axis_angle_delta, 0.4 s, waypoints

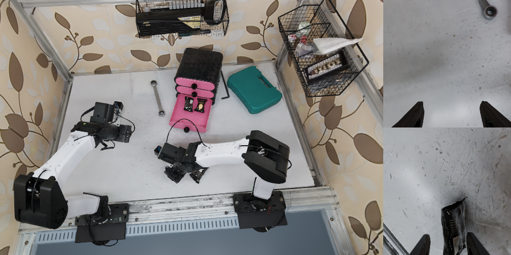R 133 24 49, 13 33 -93, 77 -63 -12, 39. L 295 226 128, 46 -13 -88, -27 -96 0, 64. Camera -193 -37 969, 50 -3 -87, -8 -100 -1

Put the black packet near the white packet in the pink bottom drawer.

right position: 0.1 -0.2 -0.9; rotation: -0.92 0.40 0.00 0.9; gripper: 2.7
left position: 0.0 0.0 0.0; rotation: 0.35 0.83 -0.45 0.1; gripper: 6.5
